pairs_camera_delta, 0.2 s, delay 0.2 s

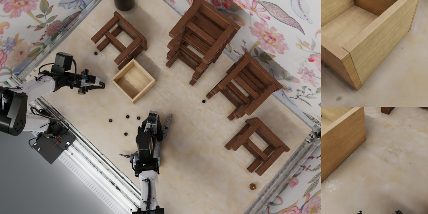R -28 46 1086, 14 -76 63, 99 16 -4, 33. L -255 -93 1123, 86 14 49, -11 99 -11, 14. Camera 1146, 0 -13 -99

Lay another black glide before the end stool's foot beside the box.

R: position x=-38 y=+25 z=+6 rotation rx=-2.2 ry=-1.1 rz=-2.0 grip=+1 | L: position x=+12 y=-48 z=-3 rotation rx=+1.6 ry=+2.5 rz=-7.2 grip=-6
